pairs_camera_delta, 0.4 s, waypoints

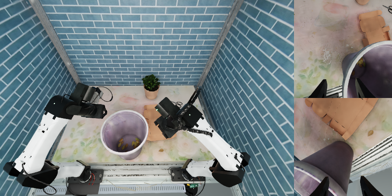R 71 160 653, -28 41 87, 60 78 -17, 50. L -243 77 668, 20 21 96, 98 3 -21, 44. Camera 883, 2 -64 -77

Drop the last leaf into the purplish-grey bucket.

R: position x=+12 y=+43 z=+49 rotation rx=-6.4 ry=+4.3 rz=+3.6 grip=+1 | L: position x=-4 y=-24 z=+16 rotation rx=+1.6 ry=-2.0 rz=-3.3 grip=+1
